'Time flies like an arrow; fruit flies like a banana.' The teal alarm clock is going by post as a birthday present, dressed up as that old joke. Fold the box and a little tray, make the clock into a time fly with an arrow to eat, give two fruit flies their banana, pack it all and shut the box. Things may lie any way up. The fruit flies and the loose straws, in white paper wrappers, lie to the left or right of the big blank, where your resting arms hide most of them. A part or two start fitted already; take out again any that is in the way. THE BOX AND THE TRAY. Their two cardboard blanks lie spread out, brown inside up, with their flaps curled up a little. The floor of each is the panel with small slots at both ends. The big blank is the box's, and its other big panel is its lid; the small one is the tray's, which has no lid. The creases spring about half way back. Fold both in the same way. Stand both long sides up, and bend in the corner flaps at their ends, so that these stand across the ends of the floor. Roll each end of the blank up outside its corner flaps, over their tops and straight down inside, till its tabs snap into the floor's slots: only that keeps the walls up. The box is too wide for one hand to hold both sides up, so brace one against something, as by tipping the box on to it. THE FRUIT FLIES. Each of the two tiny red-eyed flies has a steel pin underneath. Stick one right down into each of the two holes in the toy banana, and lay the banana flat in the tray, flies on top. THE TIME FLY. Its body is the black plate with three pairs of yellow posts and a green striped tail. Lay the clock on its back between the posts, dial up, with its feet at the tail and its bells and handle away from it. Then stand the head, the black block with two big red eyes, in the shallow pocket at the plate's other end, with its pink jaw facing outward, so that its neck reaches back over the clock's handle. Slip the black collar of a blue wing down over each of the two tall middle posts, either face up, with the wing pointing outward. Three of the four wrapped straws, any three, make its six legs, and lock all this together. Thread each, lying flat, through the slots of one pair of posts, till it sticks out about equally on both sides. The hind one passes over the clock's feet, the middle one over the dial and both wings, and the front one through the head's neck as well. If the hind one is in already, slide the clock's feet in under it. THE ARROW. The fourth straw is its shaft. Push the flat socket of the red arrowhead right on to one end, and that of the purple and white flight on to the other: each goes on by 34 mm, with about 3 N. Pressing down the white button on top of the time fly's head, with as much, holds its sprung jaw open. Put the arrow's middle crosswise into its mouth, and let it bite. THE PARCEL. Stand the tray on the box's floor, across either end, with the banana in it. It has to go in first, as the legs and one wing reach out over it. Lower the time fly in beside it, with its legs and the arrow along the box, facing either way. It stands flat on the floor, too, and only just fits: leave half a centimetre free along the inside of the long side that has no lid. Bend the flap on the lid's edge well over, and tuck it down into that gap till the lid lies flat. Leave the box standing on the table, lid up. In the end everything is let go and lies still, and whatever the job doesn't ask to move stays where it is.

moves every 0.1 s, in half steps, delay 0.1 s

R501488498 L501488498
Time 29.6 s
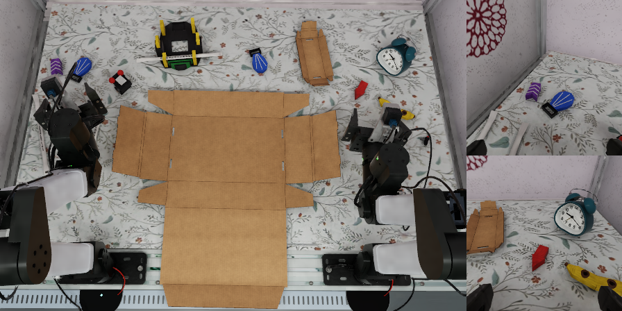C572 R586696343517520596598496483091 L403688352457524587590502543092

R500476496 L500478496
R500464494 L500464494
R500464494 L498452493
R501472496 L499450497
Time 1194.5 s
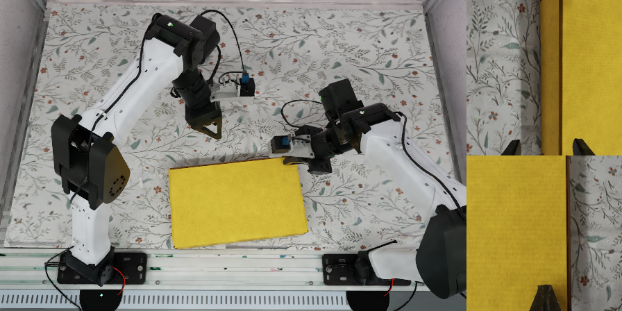C572 R531695311441581492489502599004 L493683326538586466508461408039

R527414497506500502520
R528412494504498501513
R528414487502498501520
R527416485501496503513
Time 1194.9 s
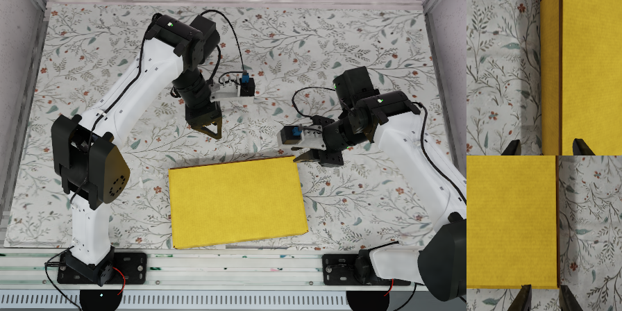C572 R535687313441581494490500600026 L493683326538586466508461408039

R520436482499496502507
R510454478
R500468478
R497472484
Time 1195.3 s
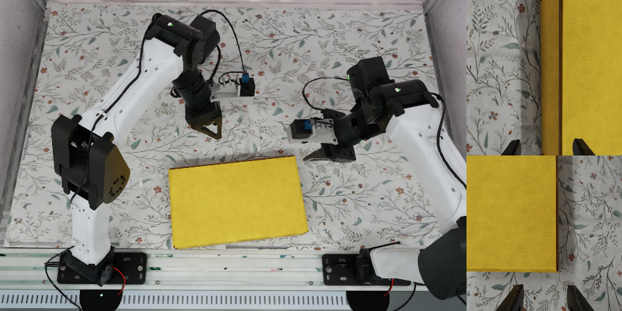C572 R539680313442581493490501599039 L493683326538586466508461408039

R497472490
R497472492505500504500
R497472492505500504500
R497472492505500504500
R497472492505500504500
R497472492505500504500
R496472494505500504500
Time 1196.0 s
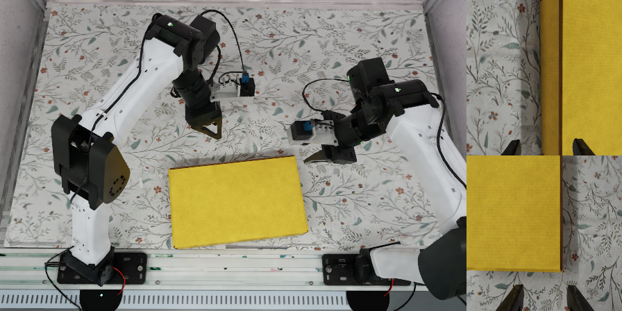C572 R539680312442581492489502599039 L493683326538586466508461408039

R496474494
R495482496
R494488498
R494490498
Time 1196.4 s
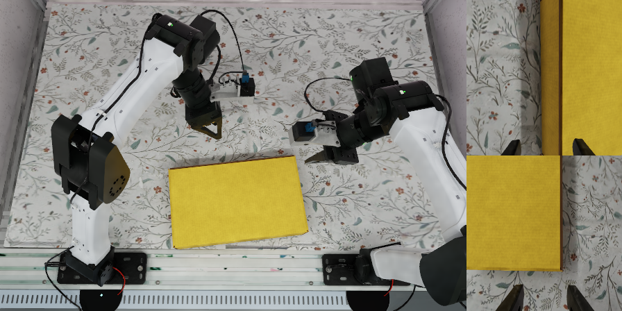C572 R539678311442581494489500599039 L493683326538586466508461408039

R494490498
R494490498
R494490498
R494488498
R496490499
R496490499
R496492500
R496492500
R496494500
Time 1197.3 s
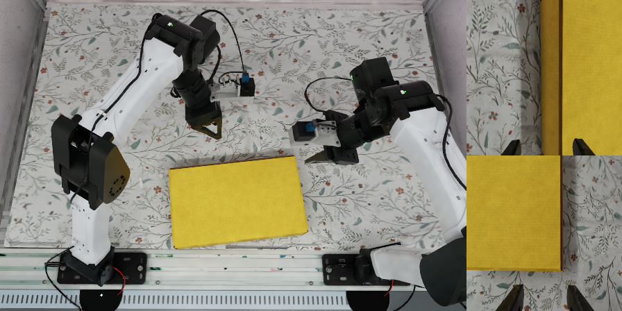C572 R539678311442581494489500599039 L493683326538586466508461408039

R496494500
R496494499
R498494499
R498494499
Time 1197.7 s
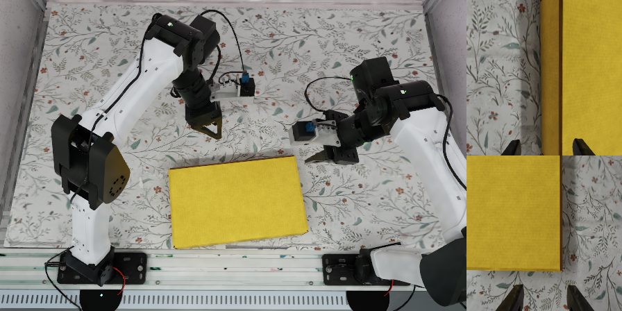C572 R539678311442581494489500599039 L493683326538586466508461408039

R496494499
R496494500
R496494500
R496494500
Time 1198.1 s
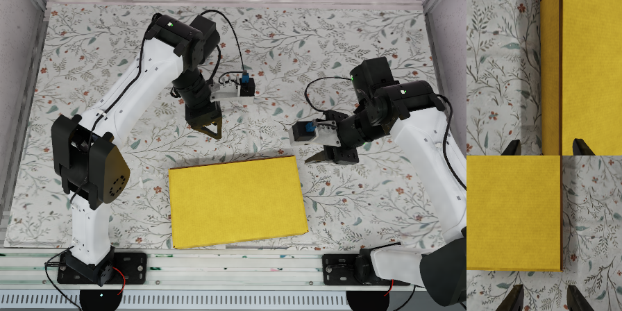C572 R539678311442581494489500599039 L493683326538586466508461408039

R497494501
R497494501
R497496501
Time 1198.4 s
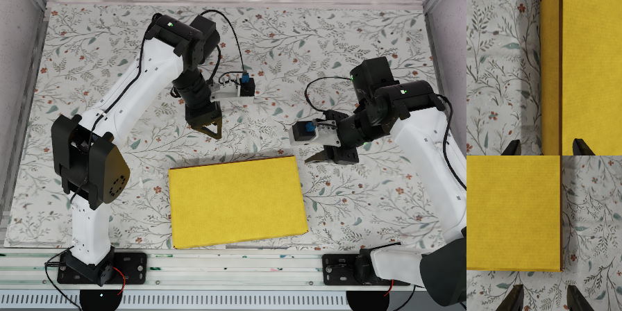C572 R539677311441581494489500599039 L493683326538586466508461408039

R498496499
R498496499
R498496499
R498498499
R498496499
done
